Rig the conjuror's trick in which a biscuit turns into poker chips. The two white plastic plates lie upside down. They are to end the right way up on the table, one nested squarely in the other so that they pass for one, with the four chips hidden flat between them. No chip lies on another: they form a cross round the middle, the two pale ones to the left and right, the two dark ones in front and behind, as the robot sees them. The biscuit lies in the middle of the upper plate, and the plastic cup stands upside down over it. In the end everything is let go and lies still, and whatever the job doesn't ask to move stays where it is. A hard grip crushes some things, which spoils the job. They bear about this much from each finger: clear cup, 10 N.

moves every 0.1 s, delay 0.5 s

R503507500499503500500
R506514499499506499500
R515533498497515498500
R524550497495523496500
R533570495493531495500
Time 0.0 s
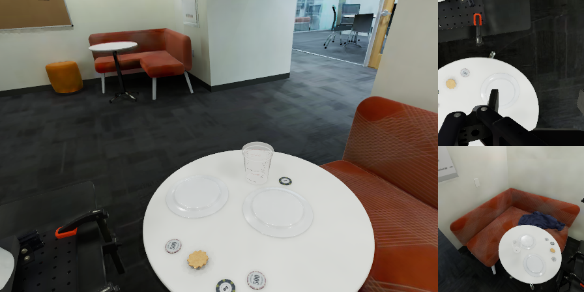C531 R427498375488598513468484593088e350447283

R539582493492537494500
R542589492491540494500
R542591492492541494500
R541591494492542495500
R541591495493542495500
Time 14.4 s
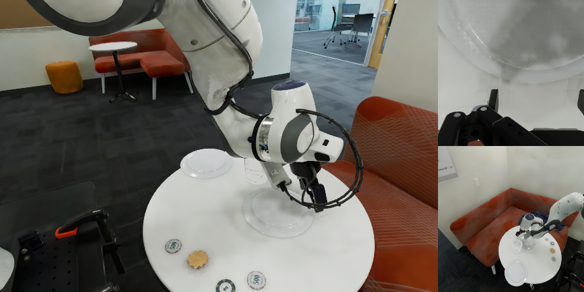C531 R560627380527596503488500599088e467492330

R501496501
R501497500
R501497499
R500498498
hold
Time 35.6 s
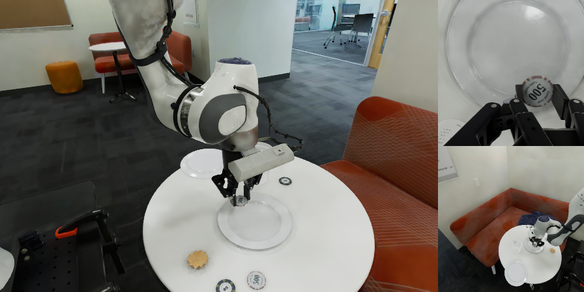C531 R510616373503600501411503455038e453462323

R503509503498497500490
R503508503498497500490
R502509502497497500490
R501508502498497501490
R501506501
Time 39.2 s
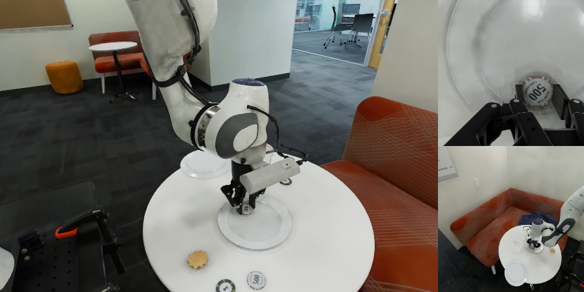C531 R513625375500600500412500453038e459471326

R500483500500500500517
R500478490500497500508
R499476480499494500500
R499480456499487500518
R499486437500480500518
R499490422500475500515
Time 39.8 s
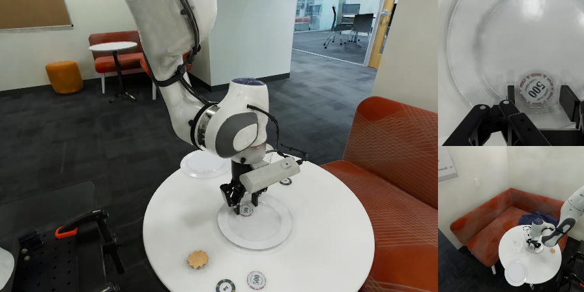C531 R513624376500600501412500453063e458470325

R499492416501472500506
R499495420502473499500
R499497428502473499500
R499505445503478498500
R501511460503483498500
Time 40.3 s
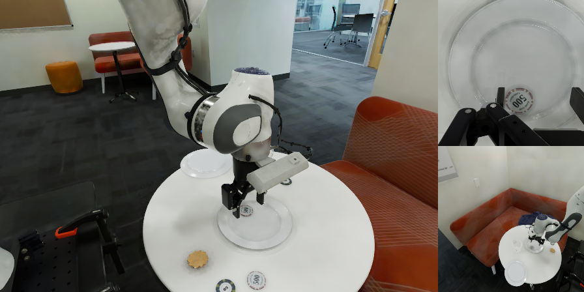C531 R513617360500600499421499439082e455464316

R502519478503489498500
R504526489503493498500
R505530498503496497500
R507531503503498497500
R509525505503499497500
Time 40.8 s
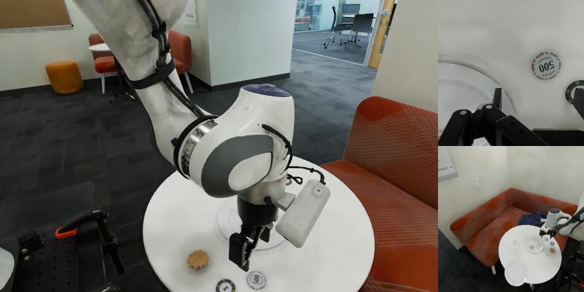C531 R512617329498600497442497419081e453461300

R511518506502499497500
R513512506502499497500
R513509505502500497500
R512508505502500497500
R511509505502500497500
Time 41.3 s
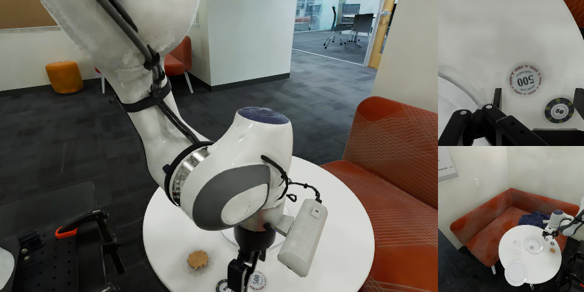C531 R510623325498600498446497416081e455464297

R509509504
R506507503
R504504502
R502501500
hold
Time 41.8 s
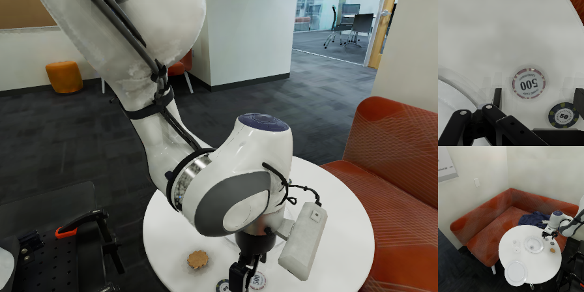C531 R512624326499600499447499415081e456466298

R500498499
R499498500
R499498500
R499498500
R499498500
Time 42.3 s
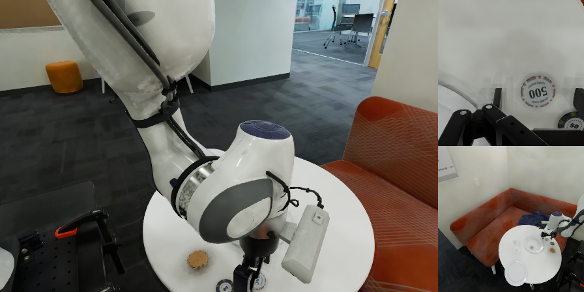C531 R514627327501600500447501415081e458468298

R499498500
R499498500
R499498500
R499498500
R499498500
R499498500
R498498500
R498498500
R498499500
R498499500
R498499500
R498500500
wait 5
R500500500500500500460
R500500500500500500460
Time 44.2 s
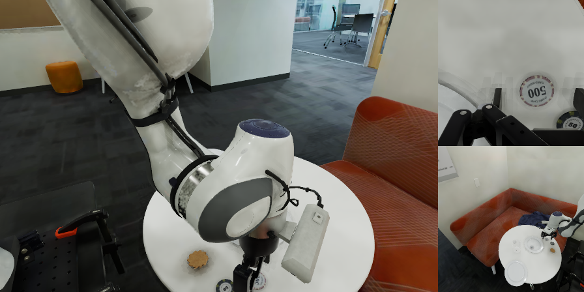C531 R513626326501600500447500415081e458467298

R500500500500500500460
R500500500500500500460
R500500500500500500461
R500500500500500500470
R500500500500500500479
R500500500500500500482
R500488500500500500483
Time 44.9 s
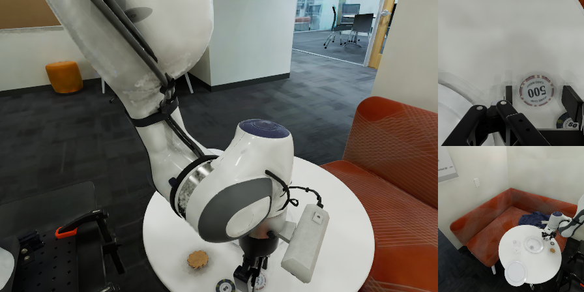C531 R513626326501600500447500415050e458467298

R500476500500500500483
R501468506500504501490
R501464510499507502490
R504472530499519502490
R507481549499528502490
R509493563500534503490
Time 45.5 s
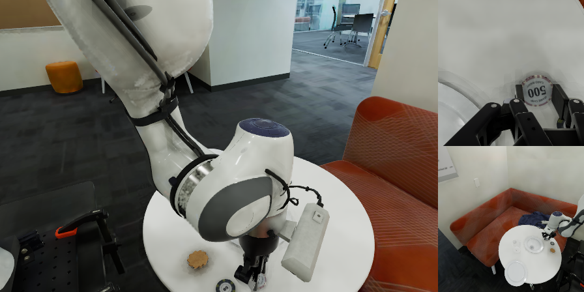C531 R514625327502600501447501415038e457466299

R512501570499536503490
R515510559499530503490
R516518547499524503490
R514528529499516503490
R513534517499510503490
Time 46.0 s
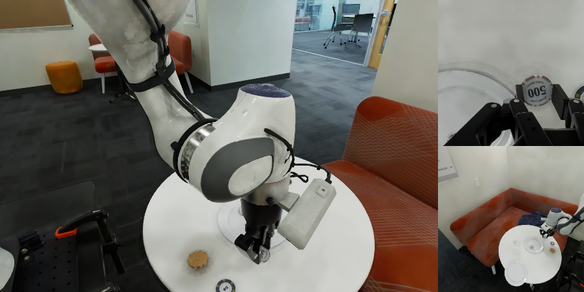C531 R516615339503600501430503429038e453461303

R510535508499506503490
R509533504500504502490
R508525502
R508517502
R508512503
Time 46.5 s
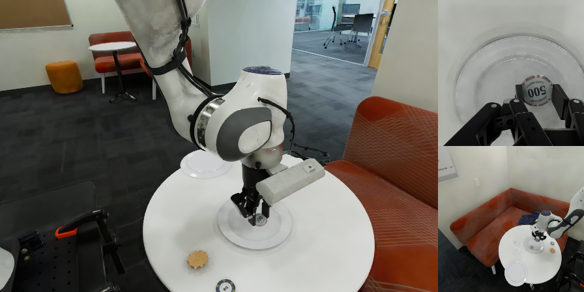C531 R519617358502600500413502450038e456464314

R508509503
R506508503
R504506503
R502504502
hold
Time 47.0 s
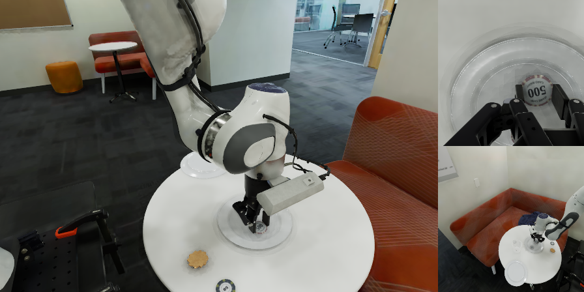C531 R520623358500600500412500453038e460470316

hold
hold
R499498499
R499498499
R499498499
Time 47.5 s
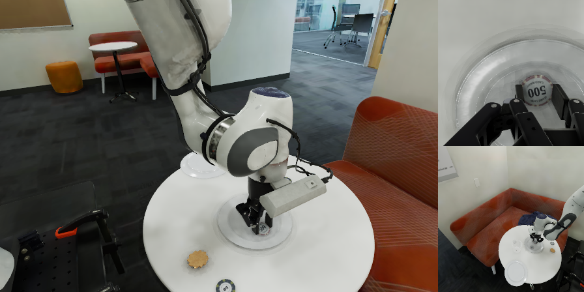C531 R521625359500600500411500454038e461472318

R499498499
R499498499
R499498499
R499498499
R499498499
R499498499
R499498499
R499498499
R498499499
R498499499
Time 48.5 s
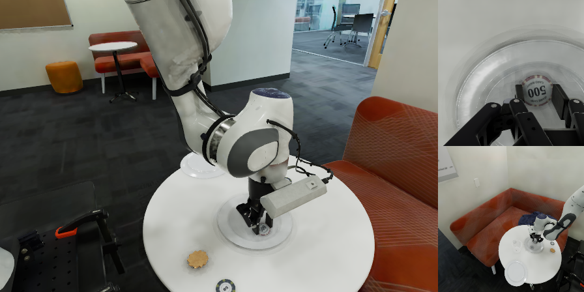C531 R521625359500600500411500454038e461472318

R498499499
R498499499
hold
hold
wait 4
R500500501500500500526
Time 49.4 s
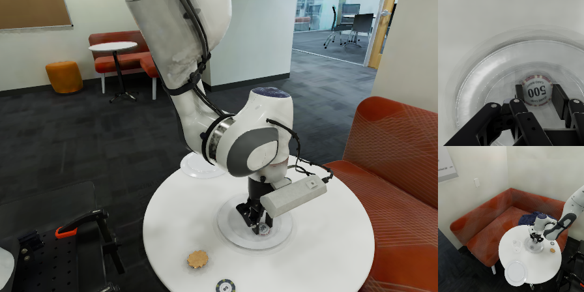C531 R521625359500600500412500453038e461472318

R500500501500500500526
R500492501500500500525
R500483501500500500516
R496478496500507500508
R492477489499513501500
R484482478499527501500
R477487469499539502500
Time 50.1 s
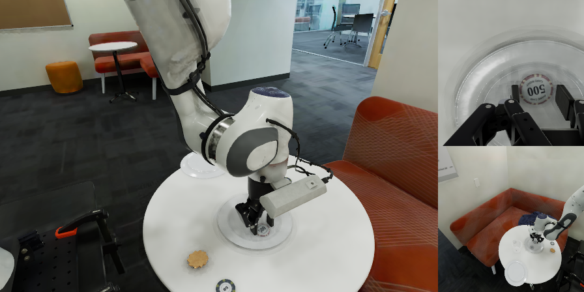C531 R521625359500600500412500453055e460471317

R473491463499548501518
R473493461499552500518
R472494461498554499515
R472493462498555499506
R473492464498555499500
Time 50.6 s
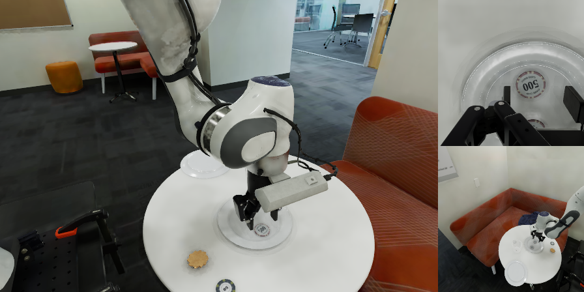C531 R519618355500600501404500472063e456465316

R473492465498555499500
R475493466499553500500
R475495467499551500500
R479502471499542499500
R482508475498534499500
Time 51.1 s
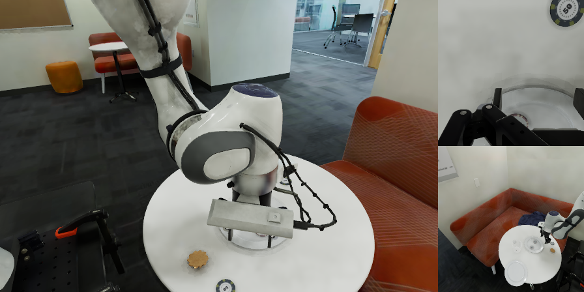C531 R510617339499600501407499537081e451459315

R486517482498522499500
R490524488499513499500
R496528494499508500500
R500530497499505500500
R503524499499504500500
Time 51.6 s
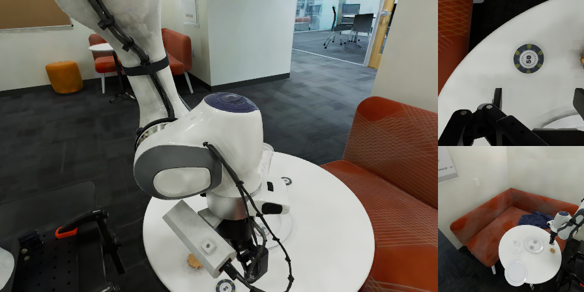C531 R501617326499600501443499582081e448456315

R507517501
R509511502
R510508502
R509507502
R508507502
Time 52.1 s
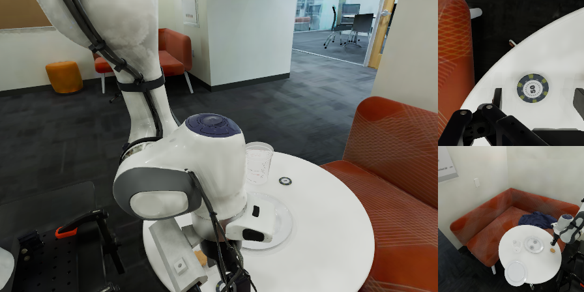C531 R496624322499600500451499587081e451458315

R507507502
R504506501
R502504501
R501502500
hold
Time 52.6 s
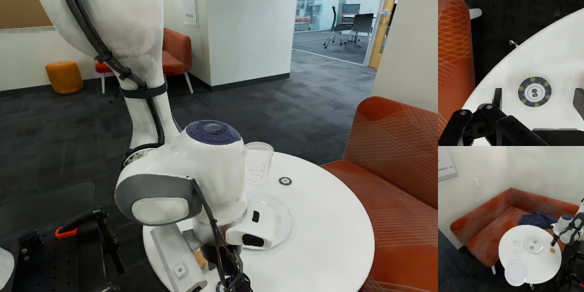C531 R497625322499600500453500588081e452460316

hold
hold
R499498500
R499498500
R499498500
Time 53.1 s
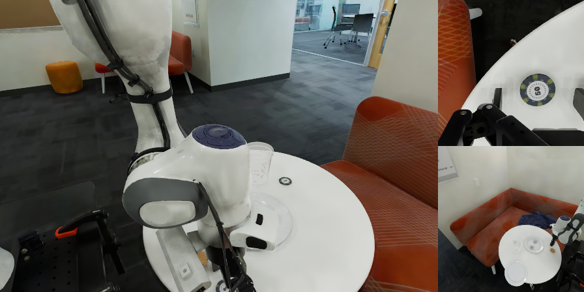C531 R498627323499600499454500589081e454462317

R499498500
R499498500
R499498500
R499498500
R499498500
R499498499
R499498499
R499498499
R498499500
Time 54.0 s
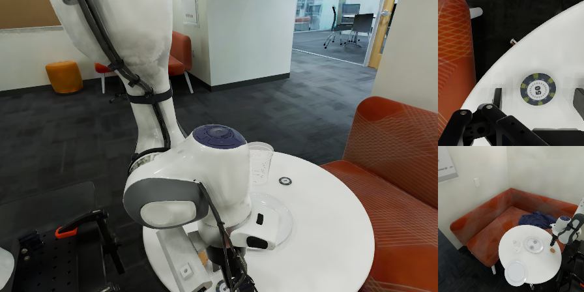C531 R498627323499600499453500588081e454462317

R498499500
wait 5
R500500500501500500460
R500500500501500500460
R500500500501500500460
R500500501501500500460
R500500502500499500461
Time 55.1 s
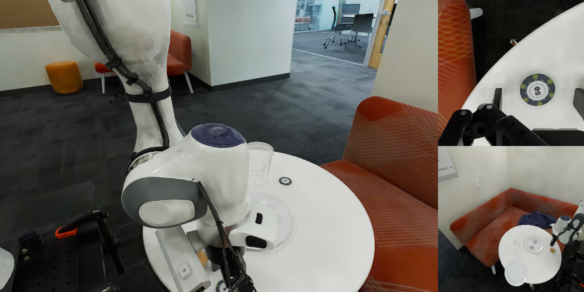C531 R498626323499600499453500588081e453461317

R500500502500499500470
R500500501500499500480
R500501501500499500482
R500487500500500500482
R500474500500500500482
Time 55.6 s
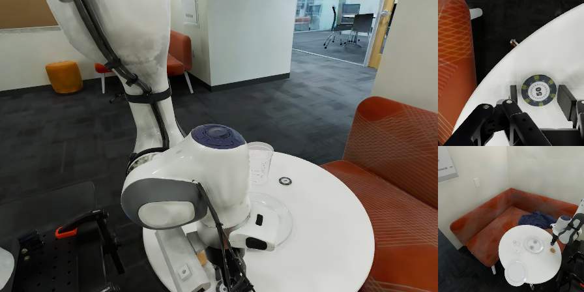C531 R498626322499600500454500589041e453461316

R503467509
R503463519
R508472543
R512481564
R516492579
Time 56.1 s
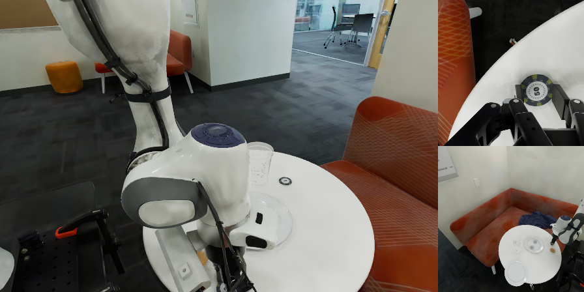C531 R499625323500600500453500588039e452460317

R520500585499501503490
R521510573499502503490
R521519560499502503490
R517530540498503503490
R514537526498503503490
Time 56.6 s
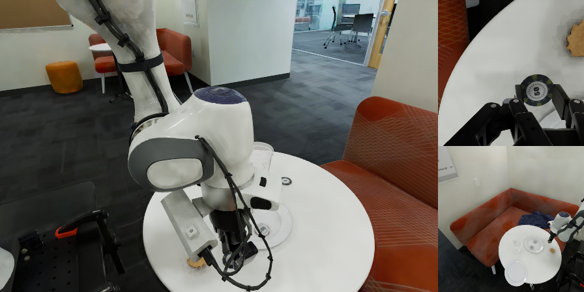C531 R503614338502600501452500588039e446455321

R510538514498503503490
R508536507498503503490
R507526504499503502490
R507518503499503501490
R506512503
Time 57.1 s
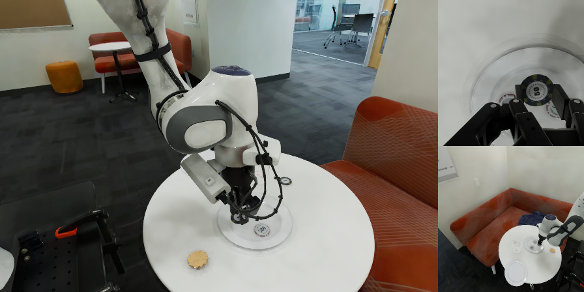C531 R508616361502600501451500587039e447459332

R506509503
R505508503
R505508503
R504508502
R502506502
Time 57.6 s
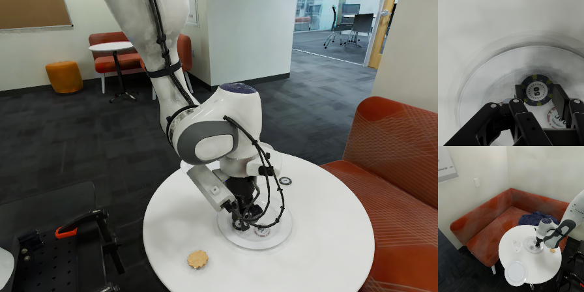C531 R508623362500600500451500587039e451465335

R501504501
hold
hold
R499499499
R498499499
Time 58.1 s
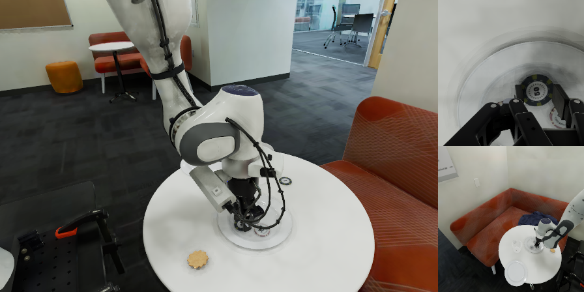C531 R510625362500600500453500588039e451466336

R498499499
R498499499
R498499499
R498499499
R498499499
R498499499
R498499499
R498499499
R498498499
R499498499
R499498500
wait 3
R500498500500500500524
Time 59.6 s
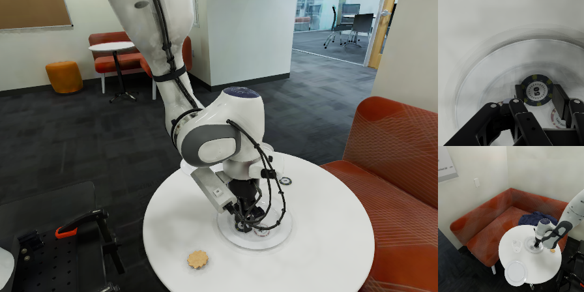C531 R510626362500600500453500588039e452467337

R500498500500500500524
R501489500500500500524
R501480500500500500515
R513475506500507502507
R523474510500514504500
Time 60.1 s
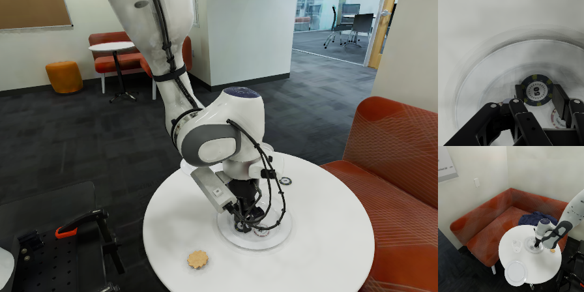C531 R510626362500600500453500588039e451466337

R547479521499527507508
R568486530498537509508
R580495541498542510505
R584506549498543510500
R575518558498539510500
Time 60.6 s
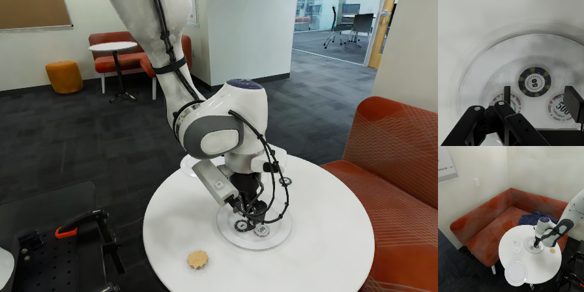C531 R512620363498600500457499591063e451465337

R566525564498534509500
R552530569498527506500
R542532572498522504500
R529534565498517503500
R519535557499513502500
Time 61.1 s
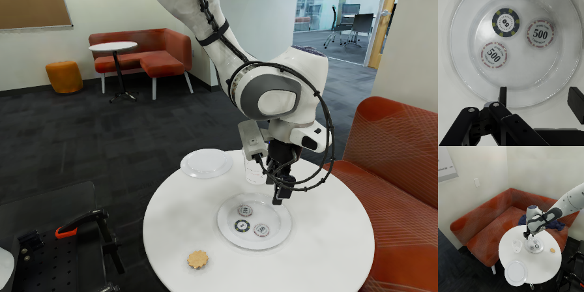C531 R534609375484599504506497600071e454474339

R509538542499509500500
R502539530499506499500
R498537519499504499500
R497534513
R500526509
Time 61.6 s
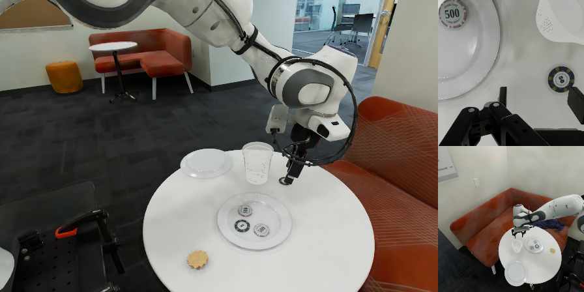C531 R545614398478597508533500594071e461496346

R503519507
R504515506
R504512506
R503512506
R503513505
